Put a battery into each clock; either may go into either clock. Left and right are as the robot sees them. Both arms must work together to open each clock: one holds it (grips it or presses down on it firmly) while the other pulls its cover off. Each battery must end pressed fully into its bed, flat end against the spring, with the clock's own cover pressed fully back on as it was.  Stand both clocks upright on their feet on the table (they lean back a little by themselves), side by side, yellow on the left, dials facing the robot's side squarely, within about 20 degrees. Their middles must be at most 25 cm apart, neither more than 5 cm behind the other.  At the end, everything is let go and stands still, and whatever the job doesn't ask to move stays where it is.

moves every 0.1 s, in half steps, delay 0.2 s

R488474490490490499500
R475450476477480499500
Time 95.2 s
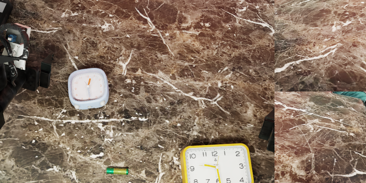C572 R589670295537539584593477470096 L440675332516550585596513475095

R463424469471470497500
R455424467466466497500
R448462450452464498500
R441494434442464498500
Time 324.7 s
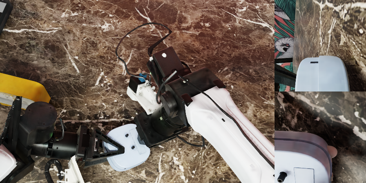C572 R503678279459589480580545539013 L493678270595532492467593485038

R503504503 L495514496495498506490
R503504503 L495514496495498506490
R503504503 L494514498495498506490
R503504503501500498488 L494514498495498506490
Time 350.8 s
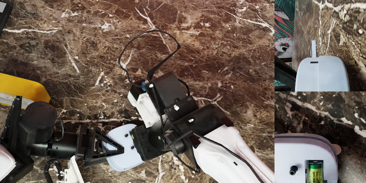C572 R502676277458591502583538540022 L492678270594532492467593484038

R504486501494496495500 L496514499496498505490
R507474504488494492500 L496514499496498505490
R507462504482492490500 L496514499496498505490
R507456501479488490500 L496514499496498505490
R511468491484490491500 L497514497496498505490
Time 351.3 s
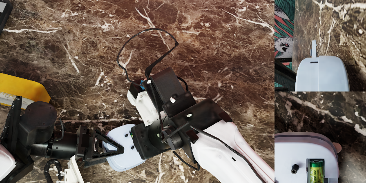C572 R501674278460591498584538540022 L492678270594532492467593484038

R513484485485492493500 L497514497496498505490
R517496483490496494479 L496514499496498505490
R512496492494498498479 L496514499496498505490
R507492501498498499494 L496514499496498505490
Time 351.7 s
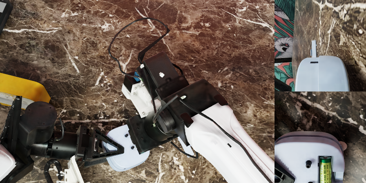C572 R501671278463592491583538541007 L492678270594532492467593484038

R506492502 L496514499496498505490
R506492502 L496514499496498505490
R506492502 L496514499496498505490
R508496494 L497514497496498505490
R510500488 L497514497496498505490
R511502481 L497514497496498505490
R510498485 L496514499496498505490
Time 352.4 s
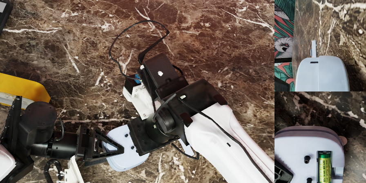C572 R501671277463592490583538540000 L492678270594532492467593484038

R507492495 L496514499496498505490
R505488504507500504500 L496514499496498505490
R506494502506500502500 L496514499496498505490
R506500502 L496514499496498505490
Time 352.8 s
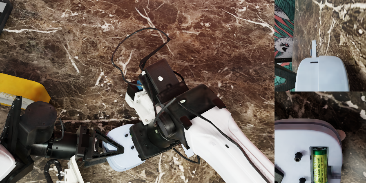C572 R502674275464593489584538540000 L492678270594532492467593484038

R506502500 L496514499496498505490
R507500498 L497514497496498505490
R508500496 L497514497496498505490
R510500495 L496514499496498505490
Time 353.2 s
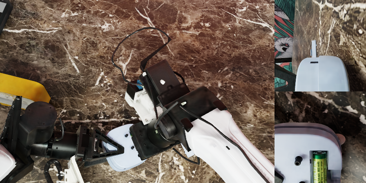C572 R502674276463592491583538540000 L492678270594532492467593484038

R510498495 L496514499495498506490
R511498493 L496514499495498506490
R511498493 L497514497496498505490
R511498493 L496512499496498505490
R511498493 L496514499495498506490
R511498493 L496514499495498506490
R509498492 L496514499495498506490
R508498491 L496514499496498505490
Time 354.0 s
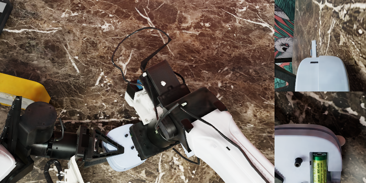C572 R502675276462592491583538541000 L492678270594532492467593484038

R506500492 L496514499495498506490
R506498492 L497514497495498506490
R506498492 L497514497495498506490
R506500492 L496514499495498506490
R507500495 L496514499495498506490
R507498495 L496514499495498506490
R506500492 L496514499495498506490
R505500494 L496514499495498506490
R505500494 L496514499495498506490
R505498494 L497514497495498506490
R505498494 L496514499495498506490
R508500494 L496514499495498506490
R507498495 L496514499495498506490
R505498494 L497514497495498506490
R501502496 L497514497495498506490
R497506500 L496514499495498506490
R496508505 L496514499495498506490
R495512509 L496514499495498506490
R495512509 L496514499495498506490
R493516515 L496514499495498506490
R490520518 L496514499495498506490
R491520516 L496514499495498506490
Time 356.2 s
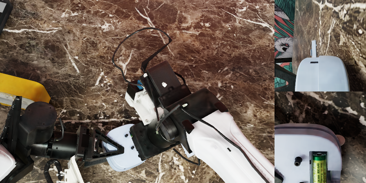C572 R502675276462592492583538541000 L492678270594532492467593484038

R495518512 L496514499495498506490
R496516507 L497512497496498505490
R496516507 L497512497496498505490
R496516507 L496514499495498506490
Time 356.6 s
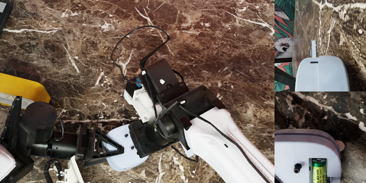C572 R501675277462592492583538541000 L492678270594532492467593484038

R496516507 L496514499495498506490
R496516507 L496514499495498506490
R499516504 L496514499495498506490
R499514502 L496512499496498505490
R499514502 L496514499495498506490
R506498502 L497514497495498506490
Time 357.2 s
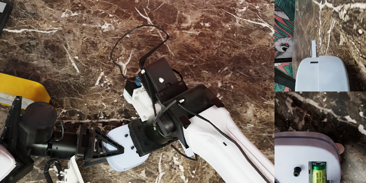C572 R501675278462592492583538541000 L492678270594532492467593484038

R513480500 L497514497495498506490
R519476487 L496514499495498506490
R523472473 L496514499495498506490
R527474462 L496514499495498506490
R528476458 L496514499495498506490
R520480470 L496514499495498506490
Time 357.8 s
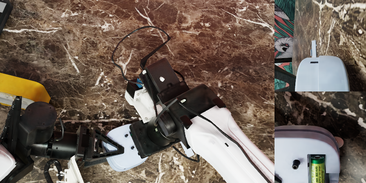C572 R503674275463592490583538540000 L492678270594532492467593484038

R511490481 L496514499495498506490
R505496488 L496514499495498506490
R501496490506498502500 L496514499495498506490
R496494499507498504500 L497514497495498506490
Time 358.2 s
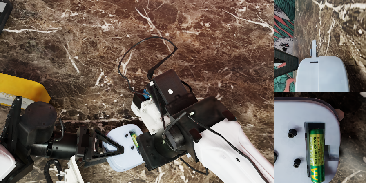C572 R506675269465593487584538539000 L492678270594532492467593484038

R492494506509500505500 L497514497495498506490
R488496508509500505500 L496514499495498506490
R488498505509500505500 L496514499495498506490
R489494507507500504500 L496514499495498506490
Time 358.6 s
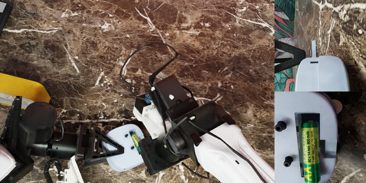C572 R507677268465593487584538539000 L492678270594532492467593484038

R490492505507500504500 L496514499495498506490
R492492504 L496514499495498506490
R492492504 L496514499495498506490
R492492504 L496514499495498506490
R492492504 L496514499495498506490
R492492504 L497514497495498506490
R492492504 L497514497495498506490
R495492503 L496514499495498506490
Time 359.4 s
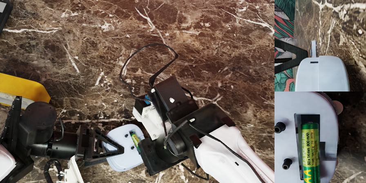C572 R506677268464593488584538540000 L492678270594532492467593484038

R497494503 L496514499495498506490
R500496503 L496514499495498506490
R502496501 L496514499495498506490
R502496501 L496514499495498506490
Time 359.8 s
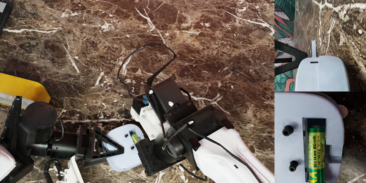C572 R505677268463592489583538541000 L492678270594532492467593484038

R502496501 L496514499495498506490
R502496501 L497514497495498506490
R502496501 L496514499495498506490
R502496501 L496514499495498506490
R502496501 L496514499495498506490
R503496500 L496514499495498506490
R503496500 L496514499495498506490
R503496500 L496514499495498506490
R501496498 L497514497495498506490
R501496498 L497514497495498506490
L496514499495498506490
L496514499495498506490
L496514499495498506490
R500498506 L496514499495498506490
R495498512 L496514499495498506490
R496498515 L496514499495498506490
R492498519 L497514497495498506490
R491498523 L497514497495498506490
R492502522 L496514499495498506490
